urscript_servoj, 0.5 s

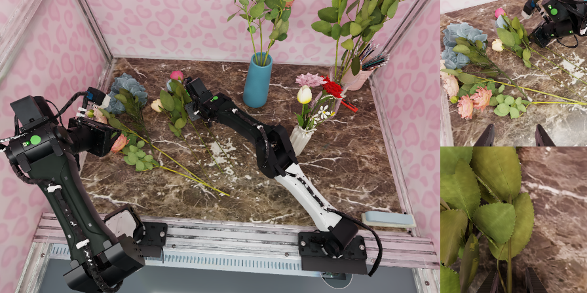R joints 46 163 150 -38 9 9, 480 163 14, 53 34 -78, 55 -83 1, 27. L joints 36 55 71 -78 36 47, 208 333 281, 66 -24 -72, -34 -94 0, 40. Camera -122 28 871, 46 3 -89, 6 -100 0
servoj([0.8052, 2.8507, 2.6147, -0.6691, 0.1576, 0.1559]) # right
rq_move(179) # right
servoj([0.6363, 0.9590, 1.2462, -1.3617, 0.6213, 0.8192]) # left
rq_move(145) # left

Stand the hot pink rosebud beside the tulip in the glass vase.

servoj([0.8039, 2.8389, 2.5869, -0.6706, 0.1451, 0.1487]) # right
rq_move(255) # right
rq_move(143) # left
